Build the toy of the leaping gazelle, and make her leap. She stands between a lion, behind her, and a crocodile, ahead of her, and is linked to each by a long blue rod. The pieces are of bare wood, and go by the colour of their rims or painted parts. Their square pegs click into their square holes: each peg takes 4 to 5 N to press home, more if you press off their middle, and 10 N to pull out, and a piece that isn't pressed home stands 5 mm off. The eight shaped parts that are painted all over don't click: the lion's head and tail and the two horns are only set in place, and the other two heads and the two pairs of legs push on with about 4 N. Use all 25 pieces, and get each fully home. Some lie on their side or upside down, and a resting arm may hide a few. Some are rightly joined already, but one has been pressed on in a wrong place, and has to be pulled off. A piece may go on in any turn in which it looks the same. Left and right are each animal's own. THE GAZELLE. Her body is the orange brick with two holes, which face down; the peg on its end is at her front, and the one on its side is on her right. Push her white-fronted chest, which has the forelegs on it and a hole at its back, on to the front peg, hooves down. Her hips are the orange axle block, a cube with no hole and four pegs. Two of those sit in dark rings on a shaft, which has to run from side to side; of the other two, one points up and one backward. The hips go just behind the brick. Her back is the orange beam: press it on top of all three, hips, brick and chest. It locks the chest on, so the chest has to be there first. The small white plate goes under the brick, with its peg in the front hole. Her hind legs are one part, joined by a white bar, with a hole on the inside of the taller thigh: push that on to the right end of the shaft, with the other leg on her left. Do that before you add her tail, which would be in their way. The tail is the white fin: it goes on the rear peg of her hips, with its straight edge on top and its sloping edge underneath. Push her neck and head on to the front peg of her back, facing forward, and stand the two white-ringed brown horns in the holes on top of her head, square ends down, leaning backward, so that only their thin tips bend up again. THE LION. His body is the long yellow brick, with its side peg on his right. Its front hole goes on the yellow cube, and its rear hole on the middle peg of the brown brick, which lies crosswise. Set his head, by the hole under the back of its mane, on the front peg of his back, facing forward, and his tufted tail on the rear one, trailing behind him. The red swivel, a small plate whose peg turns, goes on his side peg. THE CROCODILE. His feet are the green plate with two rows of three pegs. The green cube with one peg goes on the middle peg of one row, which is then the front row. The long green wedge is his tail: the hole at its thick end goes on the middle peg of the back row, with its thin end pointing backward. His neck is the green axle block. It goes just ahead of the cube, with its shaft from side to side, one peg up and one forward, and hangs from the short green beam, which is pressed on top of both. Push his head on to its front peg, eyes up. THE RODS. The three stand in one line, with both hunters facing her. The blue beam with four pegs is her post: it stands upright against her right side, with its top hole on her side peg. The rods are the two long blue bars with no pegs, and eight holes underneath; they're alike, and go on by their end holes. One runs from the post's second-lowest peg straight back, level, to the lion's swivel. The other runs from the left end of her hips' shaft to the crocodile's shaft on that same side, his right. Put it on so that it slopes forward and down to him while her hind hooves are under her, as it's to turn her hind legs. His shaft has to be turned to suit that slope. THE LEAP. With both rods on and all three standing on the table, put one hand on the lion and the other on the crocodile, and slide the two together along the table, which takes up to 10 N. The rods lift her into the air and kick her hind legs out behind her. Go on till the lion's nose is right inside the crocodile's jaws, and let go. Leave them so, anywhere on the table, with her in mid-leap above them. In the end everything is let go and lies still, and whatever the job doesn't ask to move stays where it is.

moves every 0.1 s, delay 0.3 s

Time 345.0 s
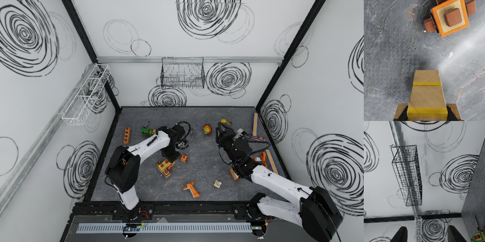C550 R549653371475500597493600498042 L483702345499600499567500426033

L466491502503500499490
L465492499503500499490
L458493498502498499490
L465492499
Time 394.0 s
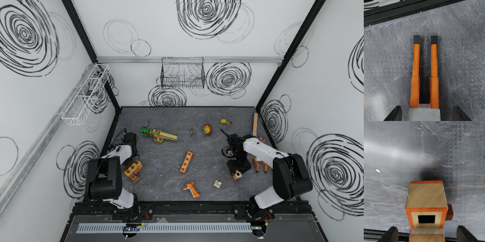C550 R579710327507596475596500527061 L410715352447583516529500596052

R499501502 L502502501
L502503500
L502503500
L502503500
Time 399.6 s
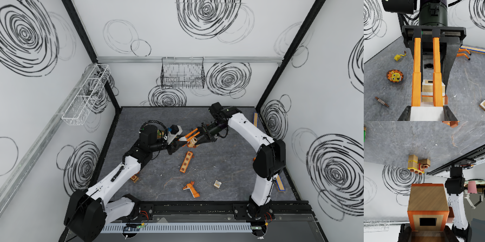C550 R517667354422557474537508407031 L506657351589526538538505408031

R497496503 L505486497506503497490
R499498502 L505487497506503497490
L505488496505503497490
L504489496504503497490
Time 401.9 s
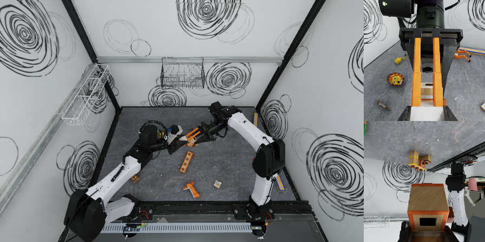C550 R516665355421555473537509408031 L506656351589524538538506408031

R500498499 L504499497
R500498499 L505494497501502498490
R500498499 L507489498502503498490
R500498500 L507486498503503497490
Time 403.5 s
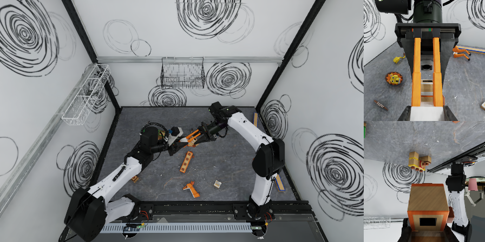C550 R516666355421555473537508407031 L507658351590523538537507407032

R499498499 L505485499503502497490
R499498499 L505485499503502497490
R500498499 L504486499502502497490
L503489499502501498490
L501493499
R502499501 L501496499
R502500501 L500496500
R502500501 L500496500
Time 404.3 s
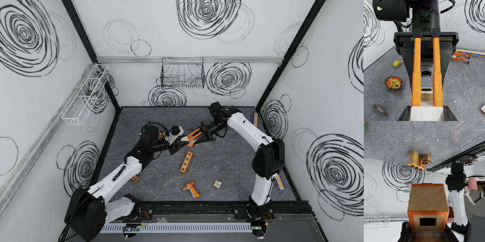C550 R515665355421554473537508408031 L508656351591521537536508407032

R502500501 L499496500
R502500501 L499496500
L499496500
R502500500 L499496500
R502500501 L499496500
L499496500
L500498501
L501499502500500501490
L501500503
L502501503
L502506502
L502508502
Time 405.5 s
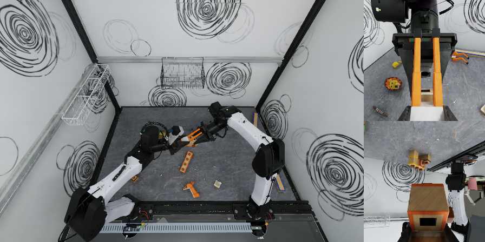C550 R515665355421554473537508408031 L508654351591520537536508407032

L503508502499501502490
L503508502
L503507502
L504507502
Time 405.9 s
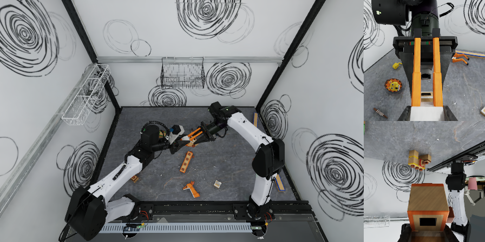C550 R515665355421554473537508408031 L509655351591521536535508407032

L504499501503501499490
L505491499505501496490
L505500496501502498490
L505510492497503500490
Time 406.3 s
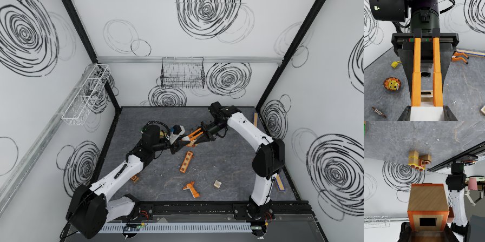C550 R515665355421554473537508407031 L509656351591522536535507407032

R500502499 L501515497497500501490
R500502499 L497518502496497503490
L497509506501496501490
L497499509504495500490
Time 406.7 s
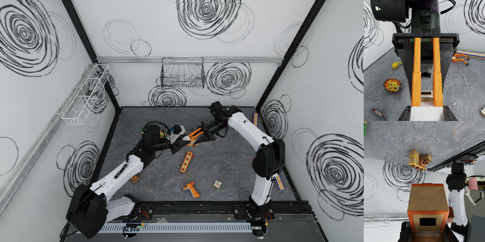C550 R516665355421554473537508407031 L510655351591521536535507407032

L498501505503497500490
R500502499 L500503501502499500490
R500502498 L501505498500501500490
R500502498 L502506498
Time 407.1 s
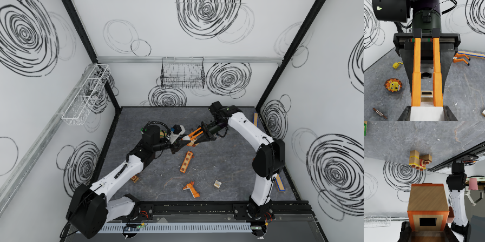C550 R516665355420554474537509407031 L510655352591521537536507407032

R500502498 L501506498
R500502498 L501506498
R500502498 L501506498
R500502498 L501506498
R500502498 L501506499
R500502498 L501505499
R500502498 L501505499
R500502498 L500505499
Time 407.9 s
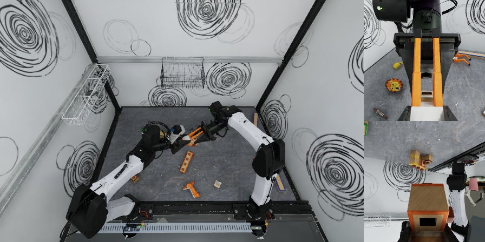C550 R516665355420555474537509407031 L510656352591520537536508407032

R500502498 L500505499
L500504499
L500503500
L500503500
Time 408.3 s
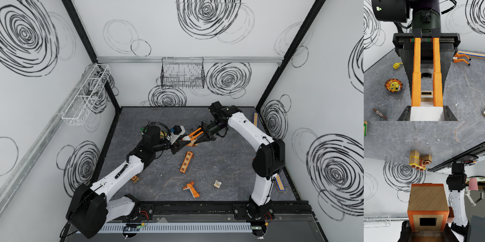C550 R516665355421555473537508407031 L510656352591520537536508407032

L500503500
L500503500
L500503500
L500503500
L500502500
L500502500
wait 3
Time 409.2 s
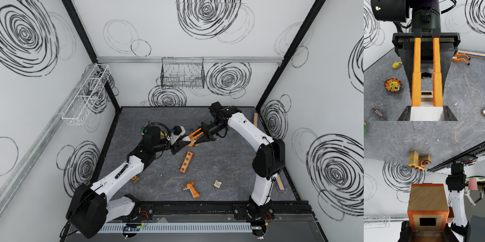C550 R516666355421555473537508407031 L510656351591520537536508407032

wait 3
R496490497500499505490 L502510501497501501490
R492481493499498509490 L504519502494501502490
R488472489499496513490 L503528501492500503490
R484462483498494518490 L500535500489500504490
R481453479497492522490 L498541498486500506490
R478443474496490527490 L498548497481500509490
R479443474496490527490 L499547496482500511490
R479443474497490527490 L500545494482500512490
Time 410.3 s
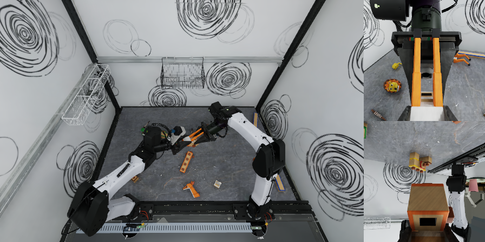C550 R516666355421556474536508407031 L511658352591519537536508407032

R479443474497490527490 L500543493484500512490
R479443475497490527490 L500545493484499511490
R479443475497490527490 L500546493484499510490
R479443474497490527490 L499547494485499509490
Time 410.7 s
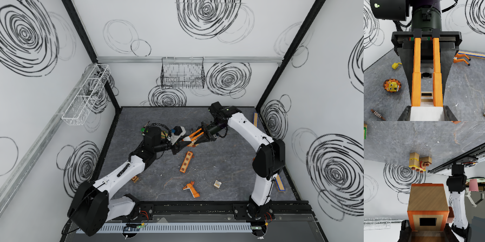C550 R516666355421556474536507407031 L511658352591520537536507407032

R479443475497490527490 L498548495483499508490
R479443475497490527490 L498548495483500508490
R479443475497490527490 L498548496482501509490
R479443475497490527490 L498547496481501510490
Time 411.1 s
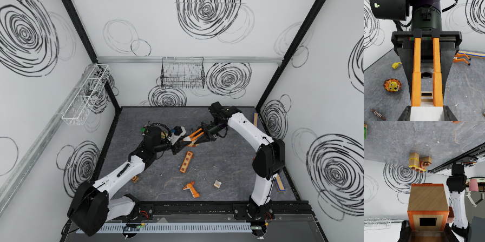C550 R516666355421556474536507407031 L511658352591519537536508407032

R479443475497490527490 L499545495482501511490
R479443475497490527490 L500542493483500511490
R485460483498493519490 L500527496489500507490
R491477491499497511490 L500513498495500503490
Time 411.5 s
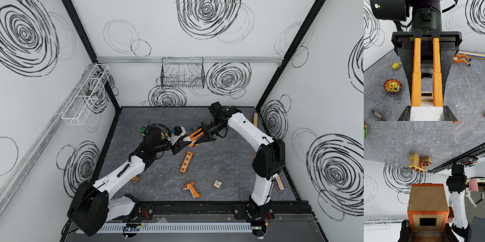C550 R516666355421556474536507407031 L511658352591519537536508407032

R496487496500499506490 L500506499497501502490
R501498501500500501490 L500497500500501500490
R501497500 L500498500
R500496500
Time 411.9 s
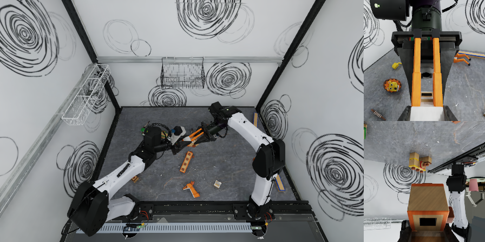C550 R516666355421556474536507407031 L511658352591520537536507407032

R500496500
R500496501
R500496501
R499496501
R499496501 L500498500
R499496501
R500496501
R500496501
R500496501 L500498501
R499496501
R499496501
R499496501
R499496501
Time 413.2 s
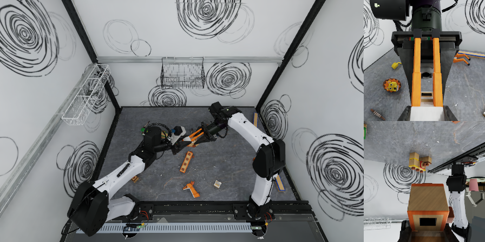C550 R516666355421556474536507407031 L511658352591520536536507407032

R499496501
R499496501
R499496501
R499497501
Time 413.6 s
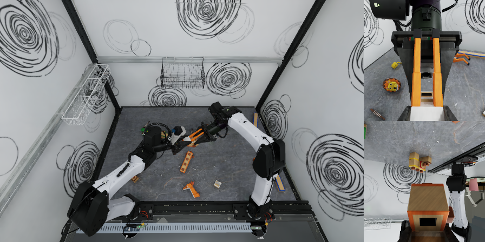C550 R516666355421555474536507407031 L511658352591520536536507407032

R499497501
R499497500
R499497500
R499497500
R499497500
R499498501
R499498500 L500499500501500500534
R499498500 L500500500501500500534
R499498500 L500500500501500500523
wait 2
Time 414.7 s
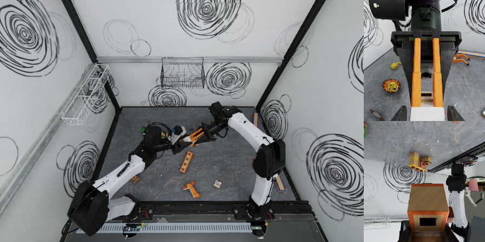C550 R516665355421555474536508407031 L511657352591520536535507407052

L499502501
R500499502 L489503494498500501500
R501499502 L479504487497502502500
R501501504501501499490 L469500484496500503500
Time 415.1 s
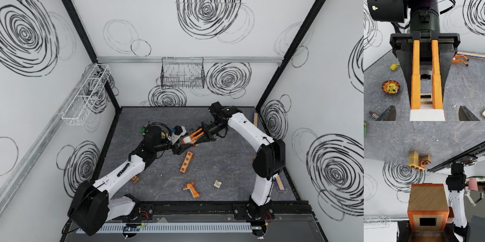C550 R516665355421555473537508407031 L511657352592519535534507406064

R502504505502502498490 L464497482494498503500
R516509509510505492490 L475500490491493503500
R530514512517509486490 L486503499489488503500
R540515509520511483490 L501522506485482503500
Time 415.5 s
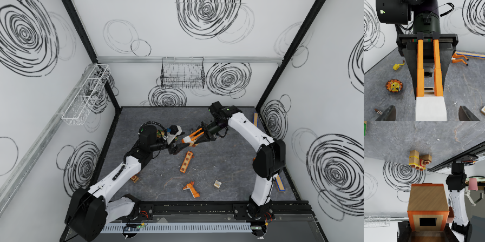C550 R516665355420555474537509407031 L504653350591518536535509407064

R544513509520512482490 L508539510482476504500
R532512508513509487490 L511557505480473504500
R519513507506506492490 L507572504479470505500
R509515508501504494490 L499577500481466506500
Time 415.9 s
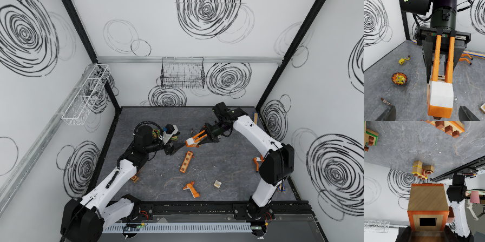C550 R524665354425565488533520408031 L504654349587524543544503410064

R507516508500503495490 L494572498484464506500
R507514508500503495490 L485565492490461504500
R506514508500503496490 L478561489495459504500
R506514508500503496490 L468555483501460503500
